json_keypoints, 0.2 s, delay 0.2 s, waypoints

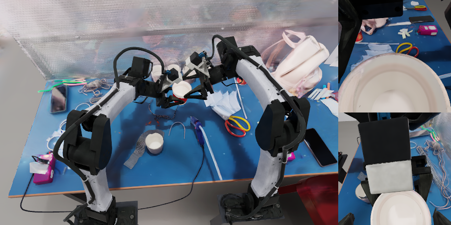R 384 -49 251, -1 91 -42, 100 -3 -8, 87. L 390 -29 194, 3 -91 -42, -100 -3 -1, 62. Camera -95 36 828, 54 -2 -84, -7 -100 -1
{"right": {"points": [385.1, -157.3, 302.2, 330.3, -47.3, 255.7, 437.2, -50.0, 247.1]}, "left": {"points": [386.7, 80.3, 244.4, 349.4, -29.8, 193.9, 431.1, -27.7, 195.0]}}

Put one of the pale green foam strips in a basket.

{"right": {"points": [395.1, -206.6, 299.4, 345.7, -95.2, 252.7, 448.0, -97.9, 250.3]}, "left": {"points": [393.0, 124.1, 242.2, 359.1, 13.5, 191.3, 438.5, 17.0, 192.9]}}
